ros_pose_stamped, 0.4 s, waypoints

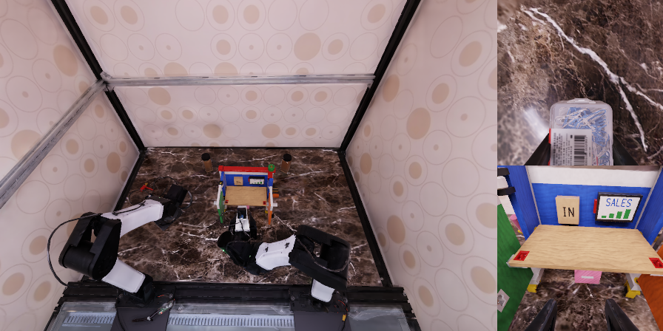R 266 -35 111, 97 1 -26, 2 -100 1, 46. L 288 301 38, 29 40 -87, 80 -60 -1, 49. Camera -121 -72 885, 64 2 -77, 2 -100 -1
right_pose: {position: {x: 0.2658, y: -0.0350, z: 0.1110}, orientation: {x: 0.794, y: 0.011, z: 0.608, w: 0.001}}
right_gripper: {position: 0.0458}
left_pose: {position: {x: 0.2881, y: 0.3008, z: 0.0376}, orientation: {x: -0.866, y: -0.430, z: -0.227, w: 0.121}}
left_gripper: {position: 0.0487}

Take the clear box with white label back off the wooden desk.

right_pose: {position: {x: 0.2690, y: -0.0381, z: 0.1133}, orientation: {x: 0.785, y: -0.007, z: 0.619, w: 0.003}}
right_gripper: {position: 0.0457}
left_pose: {position: {x: 0.2881, y: 0.3007, z: 0.0376}, orientation: {x: -0.866, y: -0.429, z: -0.227, w: 0.120}}
left_gripper: {position: 0.0053}
